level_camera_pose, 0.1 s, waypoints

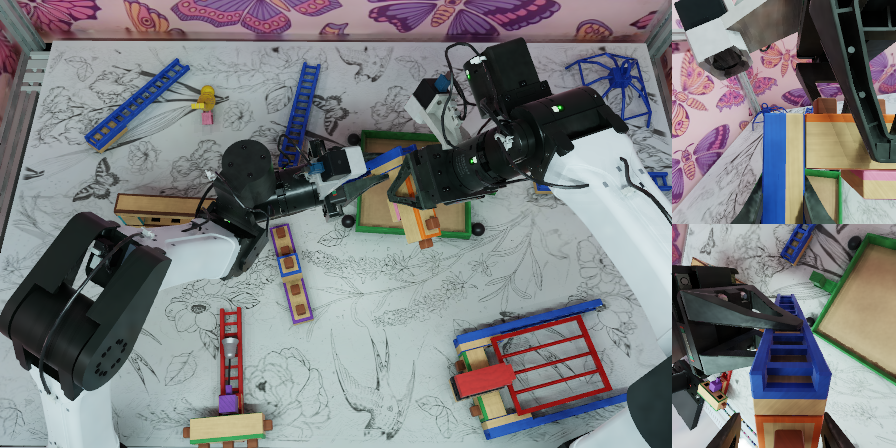R 93 656 332, -57 82 10, 78 50 38, 55. L 59 679 378, 96 0 27, 26 30 -92, 23. Camera 866, 0 92 40, 100 0 0
R523664333443582510578550538055 L515670345596500527526530408023

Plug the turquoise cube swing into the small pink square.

R523666333444582510579548539055 L515670345596501528527531409000
